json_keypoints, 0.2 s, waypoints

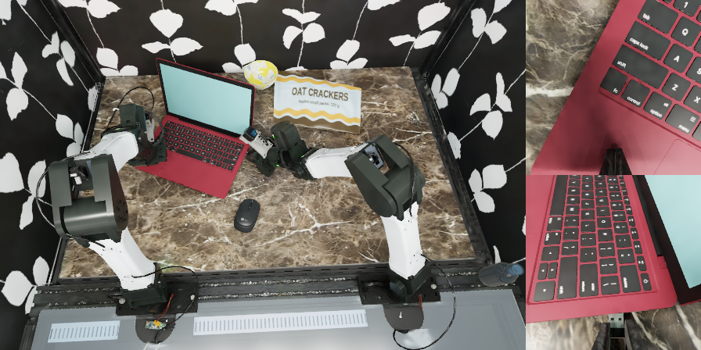R 398 61 18, 40 70 -59, 87 -49 1, 12. L 404 350 25, 36 4 -93, 10 -99 -1, 0. Camera -97 47 858, 46 -2 -89, -4 -100 0
{"right": {"points": [350.1, -22.8, 88.9, 384.2, 69.0, 17.7, 412.3, 53.0, 17.9]}, "left": {"points": [360.3, 345.3, 136.9, 404.9, 340.4, 25.1, 402.8, 360.3, 25.2]}}

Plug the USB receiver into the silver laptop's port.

{"right": {"points": [349.6, -24.0, 88.5, 387.2, 67.2, 19.3, 405.3, 57.4, 19.4]}, "left": {"points": [360.5, 345.7, 132.0, 403.0, 339.5, 19.5, 401.1, 359.5, 19.4]}}
